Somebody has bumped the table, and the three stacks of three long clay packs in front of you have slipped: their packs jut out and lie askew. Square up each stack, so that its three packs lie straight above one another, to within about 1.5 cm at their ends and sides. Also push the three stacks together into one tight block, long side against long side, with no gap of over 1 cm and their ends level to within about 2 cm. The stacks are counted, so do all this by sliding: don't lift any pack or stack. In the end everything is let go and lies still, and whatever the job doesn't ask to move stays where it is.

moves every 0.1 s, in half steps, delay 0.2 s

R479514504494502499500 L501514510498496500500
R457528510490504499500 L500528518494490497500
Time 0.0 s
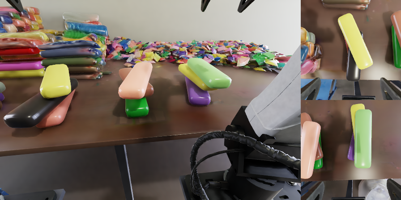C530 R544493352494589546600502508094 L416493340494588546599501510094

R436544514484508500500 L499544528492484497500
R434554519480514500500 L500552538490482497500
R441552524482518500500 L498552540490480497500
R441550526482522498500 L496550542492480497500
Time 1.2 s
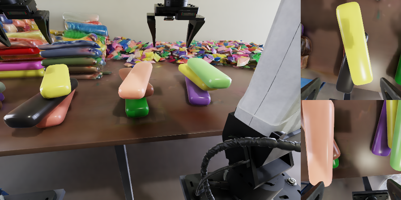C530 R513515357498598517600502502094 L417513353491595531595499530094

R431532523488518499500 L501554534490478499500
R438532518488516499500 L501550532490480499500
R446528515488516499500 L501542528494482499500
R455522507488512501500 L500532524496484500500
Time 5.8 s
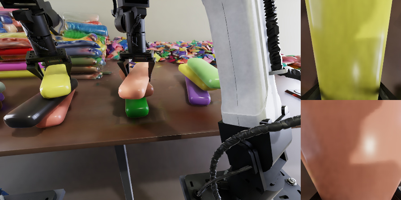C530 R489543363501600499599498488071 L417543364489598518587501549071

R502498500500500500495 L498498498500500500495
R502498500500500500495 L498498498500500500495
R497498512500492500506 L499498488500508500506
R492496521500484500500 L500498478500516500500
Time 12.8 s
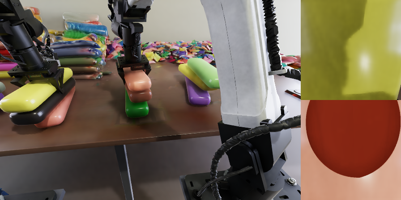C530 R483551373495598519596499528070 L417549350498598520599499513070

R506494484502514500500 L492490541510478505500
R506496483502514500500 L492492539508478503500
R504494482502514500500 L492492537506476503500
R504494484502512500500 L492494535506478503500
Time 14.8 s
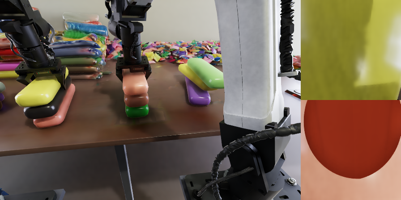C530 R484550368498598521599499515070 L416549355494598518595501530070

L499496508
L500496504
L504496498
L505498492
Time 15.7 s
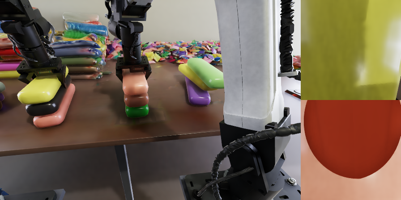C530 R484550368498598521599499515070 L415549358491597522595502531069

R500502500498500500515 L505500486496502498515
R500510500 L505500486
R500516498 L505500486
R500516500 L505500486
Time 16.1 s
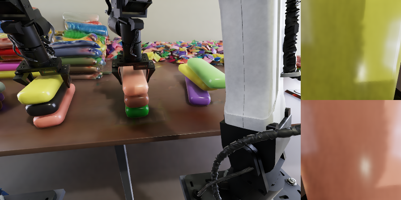C530 R484548368497597523599500515093 L415549358491597522595502531093

R500504500 L503490492
R500490500 L500482496
R500462498 L500452500
R505440492492500495500 L500424502
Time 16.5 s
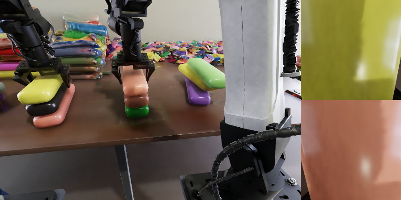C530 R483547369496597524599500515093 L415549357492597521595502530093

R507422487490500495500 L502400500
R512414481491500493500 L503392490
R526432479487500491500 L498416482497500494494
R540452478483502490500 L493442473495502487494
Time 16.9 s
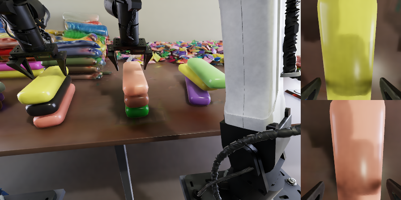C530 R481533372494596527599502515093 L415536360491597524595501530093

R570486481479502488500 L489478473496504483488
R592508487477504490500 L484496476500504482488
R609520495477506492500 L486504484506506481488
R581516492480502496500 L495504491506506484488
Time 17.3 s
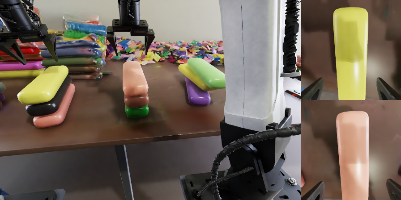C530 R485523371495596526599501514093 L413526358496597525596497529081

R576514484482498498500 L495508493506508484488
R576508482482498500500 L494514495508508485488
R588508483482498500500 L488516495508508483488
R574502485486500501500 L490516497507506487488
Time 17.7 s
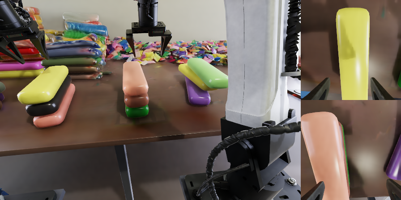C530 R498524374500598521600498510093 L411524357503596528596489527062

R574502481486498501500 L492510503512506485488
R572502481484498502500 L491512505512508483488
R584504482484498502500 L485510505514508481488
R570504481486500503500 L489510505511506487488
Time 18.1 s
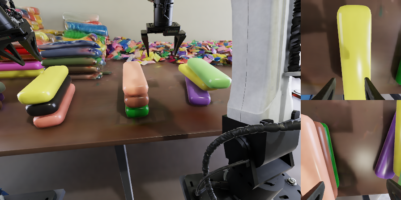C530 R510525376501599517600498508093 L409525355511595530595481525043

R570506483486500503500 L491516505512506485488
R568508483483498504500 L491522505512508483488
R580510486483498504500 L485526505514508481488
R565510489485500505500 L489524507512506485488
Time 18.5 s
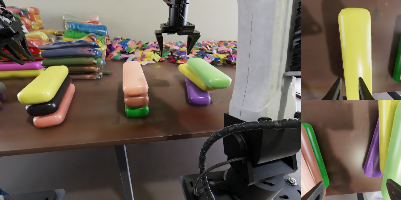C530 R522525377502599514600497505093 L406525355517592535594474522025

R565514493485498505500 L491526507510508485490
R563520496483498504500 L491528509510508483492
R566526499481498504500 L487532507510506481500
R563530496481500504500 L489538507508506481500
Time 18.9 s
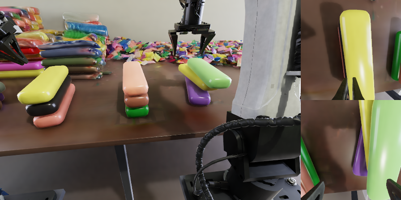C530 R534524378503599512600497503093 L404525354523589540593468518006

R551528491481498504500 L493542507504506482500
R537524490483498506500 L495540508504506484500
R533522491485498507500 L495538508504506484500
R529522491485498507500 L497536506501504486500
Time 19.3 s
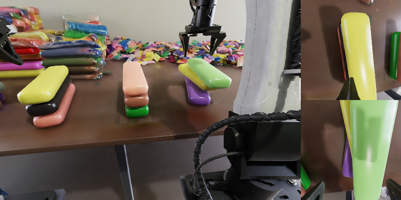C530 R544526379504600508600496502093 L402526354528586543591462515001

R523522488485498507500 L497538506501502486500
R519522490485500507500 L499536506499502488500
R517522488485500507500 L497536506499502488500
R519522490485500507500 L495536506499502488500
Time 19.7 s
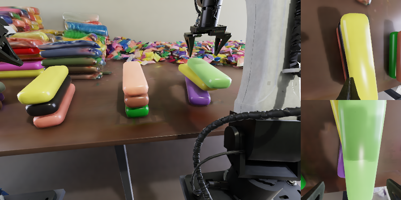C530 R549527380504600507600496502093 L401526354531584545591460512001

R519522488485500507500 L495536506499502488500
R515522487487500507500 L495534506499500488500
R510520485487500507500 L499532506499500490500
R504520484487500507500 L500532504497500490500
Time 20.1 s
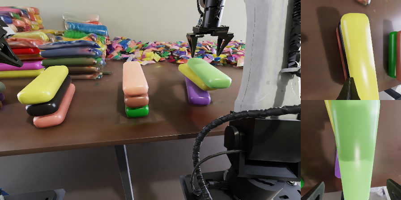C530 R552527381504600506600496502093 L401527354532583545590458511001

R501520486487500507500 L500532504497500490500
R501520486487500507500 L500532504497500490500
R501520486487500507500 L500530504497500492500
R501518488489502507500 L500518502
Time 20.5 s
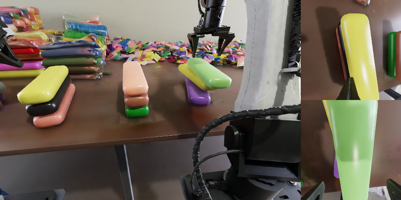C530 R552527380504600505600496502093 L400528354534582546590457511001

R499510492493502505500 L500504502
R498502496
R496500498
hold
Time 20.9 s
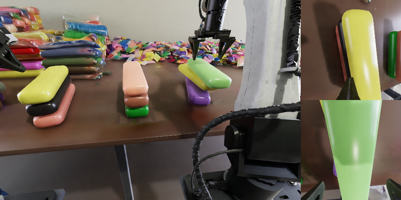C530 R553530379502600501600498502093 L400531355536582545588454512001

hold
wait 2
R502520500 L500530500
R504540500498498500500 L500560500
R506556501 L500578500
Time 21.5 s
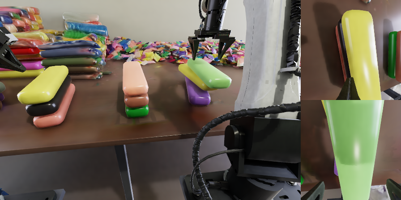C530 R552530379501600500600499502093 L400531355536582545588454511001

R505556507 L497584506
R507552513 L493584511506500505500
R505546515506500499500 L493584513506500505500
R505536515506500499500 L492580515506500505500
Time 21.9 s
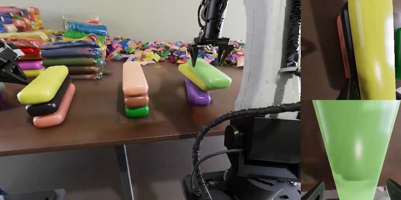C530 R553537377500600496600500502093 L402543353538582543587453513001

R505528515506500499500 L492576517508500505500
R505522513506500499500 L496558518508500505500
R503518508 L500542516506500505500
R503516506504500500495 L500520518506500505500
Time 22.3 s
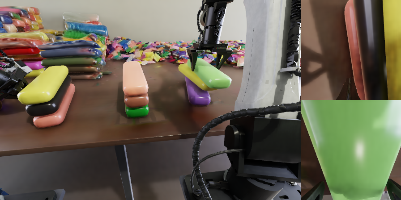C530 R553540378500600497600500502093 L402557353538582543587453513001

R504514504502500500495 L501508514
R504514504502500500492 L501506510
R502514502502500498492 L506506505
R502512502502500498492 L508506503
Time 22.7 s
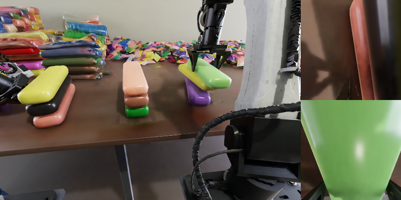C530 R553541378500600498600500502088 L401560354536582545588455511001

R502506504502500498492 L508506501
R501498506502500498492 L508506501
R502496504502500498492 L506504501
R500496502502500500492 L504502502
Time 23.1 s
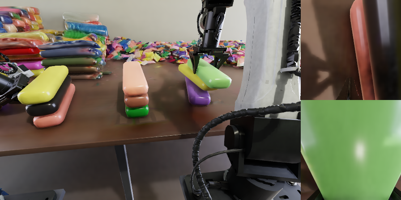C530 R553543378500600498600500502076 L401560355536581546589455511001

R500496500502500500492
R500496500500500500492
R500496500500500500495
R500496500500500500495
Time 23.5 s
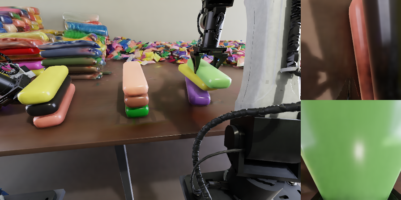C530 R553543378500600498600500502070 L402561355537581545588454512001

R497496514502496500506 L508500503
R495496526500494500500 L517502506
R492494543502488500500 L531502511500502502500
R490496557500484500500 L537500512500504502500
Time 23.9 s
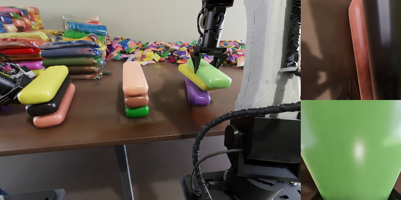C530 R553543379501600498600500502070 L402561355537581545588454512001

R486496555500482500500 L539494516502508504500
R483496545498482500500 L541492516502510502500
R479498532496484500500 L547490517504514500500
R480498520496486500500 L543488512504512498500
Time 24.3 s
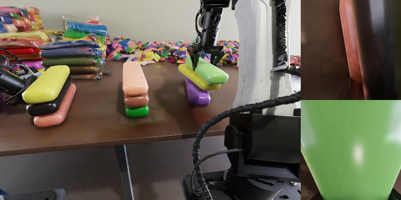C530 R554543388501600500600499507070 L407563357537582543589455510001

R483500512496490500500 L539488508502510498500
R485500509496490502500 L534488505502508496500
R485500509496492502500 L536488506502510496500
R485500509496492502500 L536488506502510496500
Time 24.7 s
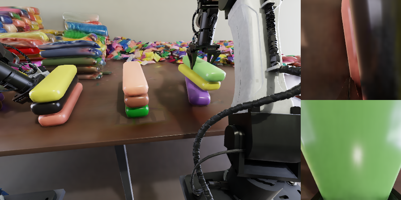C530 R553543392501600501599499512070 L411563359538583541590456506001

R483500506494492501500 L536488506502510496500
R483500506494492499500 L536488506503510494500
R481500504494492501500 L534488503503510494500
R482500498494494501500 L528488503503508494505
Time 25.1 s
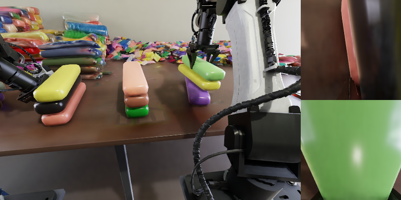C530 R553543394501600501599499514070 L414563360538583540590457503001

R484500494494494501500 L524488502503506494500
R485500492494496499500 L522488500503506494500
R485500492494496499500 L520488500503506494500
R485500492494496501500 L520488500503506494500
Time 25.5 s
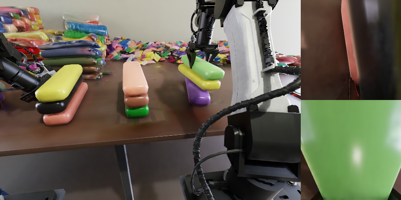C530 R553543395501600501599499515070 L415563360539583540590457502001

R487500493496496502500 L520488500503506494500
R491502491 L520488500503504494500
R495502491 L516488502503504494500
R495502491 L512488501
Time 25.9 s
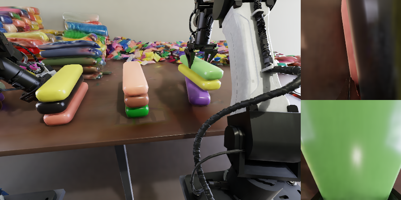C530 R552542395501600500599499516070 L416563360539583540590457501001

R495502491 L504490498
R497502492 L502492498
R497502492 L502492498
R497502492 L500492498
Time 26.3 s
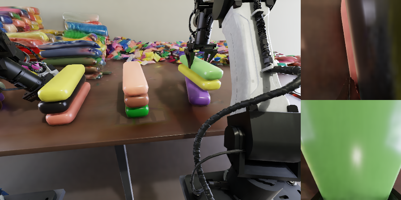C530 R551542395501600500599499516070 L418562361541582540589455500001

R497502494 L498494498
R497500494 L498494498
R497500494 L498494500
R497500494 L496496500
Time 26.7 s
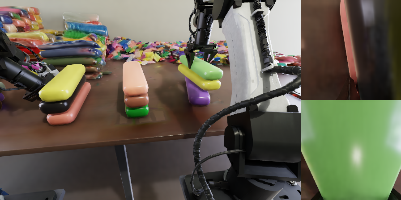C530 R551543395501600500599499516070 L418562361542582540589454499001

R497500494 L496498502
R497500494 L496498502
R499500494 L496498502
R498500496 L496500502
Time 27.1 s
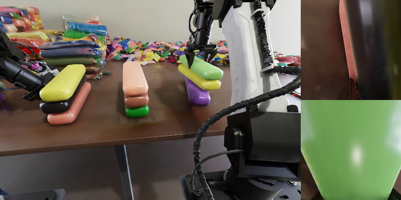C530 R551543395501600500599499517070 L418562360543581539589454500001

R498500496 L496500502
R498500496 L496500502
R498500496 L496500504
R498500496 L496500504
R498500496 L496500504
R498500496498500500524 L496500504
R498500496498500500524 L496500502
R502498504502500498515 L496500502
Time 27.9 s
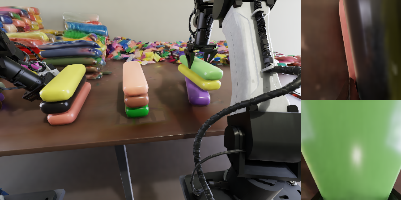C530 R551543394500600499599500517075 L418561360543581539589454500001

R512494523510502497500 L496500502
R515494526513504495500 L496500502
R515494526513504495500 L496500502
R515512528526504499500 L496500502
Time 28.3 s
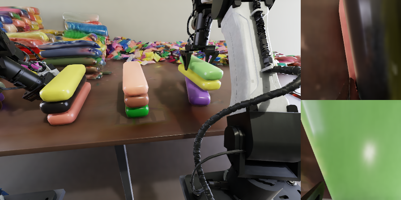C530 R549543391499600493598502518094 L418561360543581539589454500001

R515528528542504500500 L496500502
R514532524548504503500 L496500502
R515526526548504505500 L496500502
R514516536538504504500
R513506533526504503500
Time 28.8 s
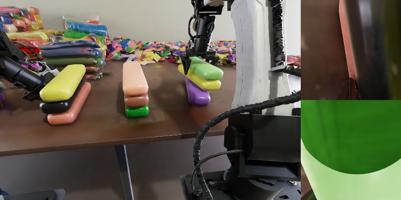C530 R549548391498600507598501518094 L418561360543581539589454500001

R513500527516504500500
R514498520512504499500
R513498515510504499494
R511496513508504501494
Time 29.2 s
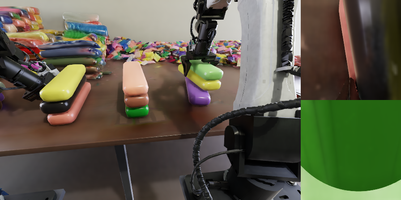C530 R549550393496599516598501518094 L418561360543581539589454500001

R509496509506504501488
R503494506506502501488
R500496504504500500488
R494496501502500500488
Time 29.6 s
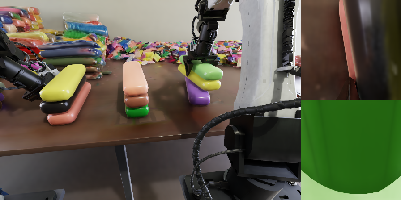C530 R551550394497598519599500516082 L418561360543581539589454500001

R496496502502500500488
R500498502500500498489
R502498500500500498490
R502498500500500498494
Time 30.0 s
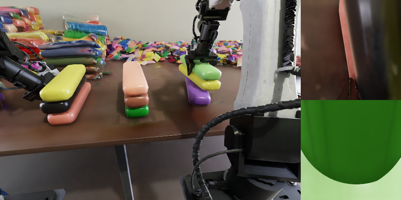C530 R551550394496598520599501517070 L418561360543581539589454500001

R502498500500500498494
R501498492500508498494
R500498484500516498504
R495498471500528500500
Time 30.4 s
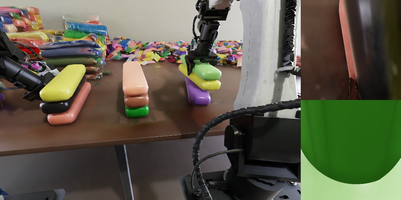C530 R551550394496598520599501516070 L418561360543581539589454500001

R492500461498534502500
R488502463496530502500
R486504464494528503500
R483500470496524502500
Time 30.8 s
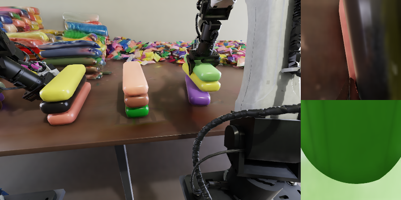C530 R552549391500597523600499504070 L418561360543581539589454499001

R483500470496522502500
R481502470496520502500
R480500478496514502500
R482500480496514504500
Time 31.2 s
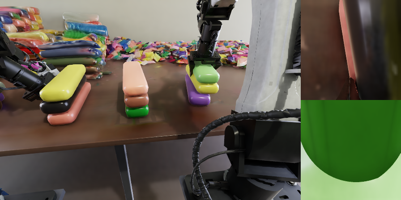C530 R552549388503597522600499492070 L418561360543581539589454499001

R482500478496516504500
R480500476496516504500
R480500478496512504500
R479500486496506502500
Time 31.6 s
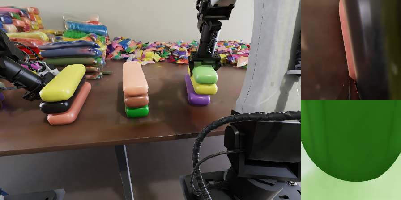C530 R552550385505597522599499484070 L418561360542581539589454499001

R483500488
R483498490
R483498490
R481498490
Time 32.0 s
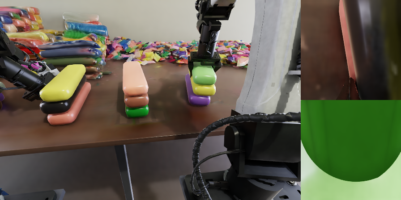C530 R552550384506598521598498481070 L418561360542581539589454499001

R485498490
R487500493
R493500493
R496498496
